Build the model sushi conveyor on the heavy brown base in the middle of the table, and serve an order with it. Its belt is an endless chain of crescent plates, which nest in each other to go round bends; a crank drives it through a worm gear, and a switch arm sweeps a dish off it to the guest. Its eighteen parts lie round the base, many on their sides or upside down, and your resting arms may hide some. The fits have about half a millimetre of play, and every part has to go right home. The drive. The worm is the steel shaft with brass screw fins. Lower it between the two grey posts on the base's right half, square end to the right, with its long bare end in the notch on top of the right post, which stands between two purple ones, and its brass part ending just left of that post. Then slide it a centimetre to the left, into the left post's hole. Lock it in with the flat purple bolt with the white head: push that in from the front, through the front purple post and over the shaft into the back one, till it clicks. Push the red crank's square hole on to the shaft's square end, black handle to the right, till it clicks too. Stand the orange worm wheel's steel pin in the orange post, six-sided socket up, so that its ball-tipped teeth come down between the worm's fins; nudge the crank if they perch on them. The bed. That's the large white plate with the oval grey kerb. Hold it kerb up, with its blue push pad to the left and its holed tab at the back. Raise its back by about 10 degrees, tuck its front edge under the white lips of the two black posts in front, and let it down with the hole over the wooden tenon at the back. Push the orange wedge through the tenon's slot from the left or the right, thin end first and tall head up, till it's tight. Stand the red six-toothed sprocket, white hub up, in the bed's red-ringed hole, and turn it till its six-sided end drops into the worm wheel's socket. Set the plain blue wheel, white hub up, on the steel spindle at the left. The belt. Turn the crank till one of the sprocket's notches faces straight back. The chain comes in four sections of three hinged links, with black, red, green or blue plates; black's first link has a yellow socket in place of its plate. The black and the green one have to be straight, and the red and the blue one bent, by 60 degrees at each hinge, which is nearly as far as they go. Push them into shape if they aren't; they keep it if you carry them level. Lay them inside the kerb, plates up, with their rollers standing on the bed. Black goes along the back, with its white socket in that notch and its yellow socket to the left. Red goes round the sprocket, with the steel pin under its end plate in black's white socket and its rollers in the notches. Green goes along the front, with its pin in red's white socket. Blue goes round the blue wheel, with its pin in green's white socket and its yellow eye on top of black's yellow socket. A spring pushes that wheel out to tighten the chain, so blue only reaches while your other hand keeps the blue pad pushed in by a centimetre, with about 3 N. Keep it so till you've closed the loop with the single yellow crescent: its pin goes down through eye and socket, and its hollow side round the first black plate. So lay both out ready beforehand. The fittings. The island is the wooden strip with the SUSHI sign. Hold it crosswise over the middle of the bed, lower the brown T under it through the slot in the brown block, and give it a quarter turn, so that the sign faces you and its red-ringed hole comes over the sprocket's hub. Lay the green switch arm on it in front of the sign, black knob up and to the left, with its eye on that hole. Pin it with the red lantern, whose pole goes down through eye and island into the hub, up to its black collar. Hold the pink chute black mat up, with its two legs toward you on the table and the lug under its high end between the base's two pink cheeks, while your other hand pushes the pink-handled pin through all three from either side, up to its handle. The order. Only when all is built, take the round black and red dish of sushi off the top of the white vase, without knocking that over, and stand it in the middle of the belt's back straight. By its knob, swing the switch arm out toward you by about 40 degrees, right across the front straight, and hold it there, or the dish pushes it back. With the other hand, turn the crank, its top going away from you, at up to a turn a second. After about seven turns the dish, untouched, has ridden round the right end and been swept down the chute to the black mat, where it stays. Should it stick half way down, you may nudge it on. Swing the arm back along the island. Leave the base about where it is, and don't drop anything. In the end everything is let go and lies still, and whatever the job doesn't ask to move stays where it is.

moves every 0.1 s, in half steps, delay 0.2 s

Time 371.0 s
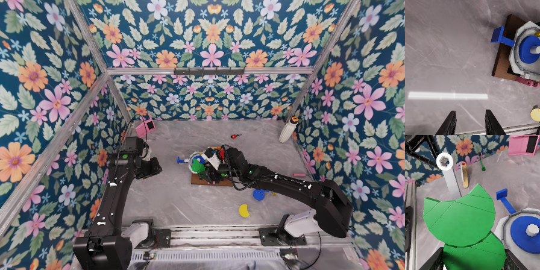C550 R497668348417550525540523589059 L445670347520590539596473512031

R552536502484488440500 L438472550539510550500
R560546505483488436500 L455476543528506535500
R564548505483488432500 L467478541523502525500
R570548508484488428500 L476478538518500516500
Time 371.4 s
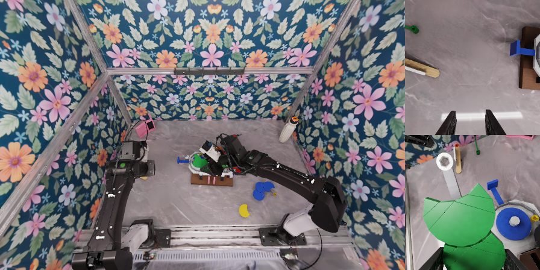C550 R501667352429568520541517590059 L438669349506586551600493501031

R576550508484488424500 L480482534517498512500
R582554507483488420500 L482482532515498510500
R586556505483488418500 L483482530515496510500
R581564499484490428500 L485482531515496510500
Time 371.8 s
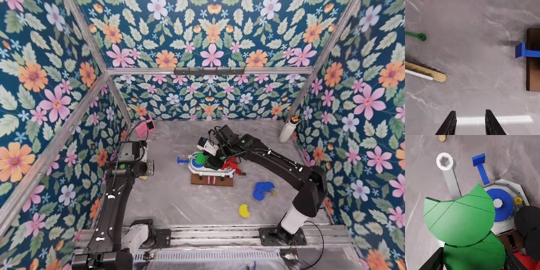C550 R506670359452586515542507591059 L437668350504585552600496499031

R576570490485490438500 L485482531515496510500
R563562479487492456500 L485482531515496508500
R547548479489494471500 L487482531515496508500
R532528481494496483500 L487482531515498508500
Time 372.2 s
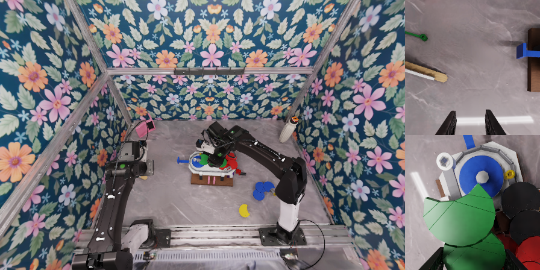C550 R513679362477597510540500591059 L437668350503585552600497500031

R526524479491496487500 L487482531515498508500
R522518480493496489500 L487484529513498507500
R520512482493496491500 L487484529513496507500
R520512482493496491500 L487484529513496507500
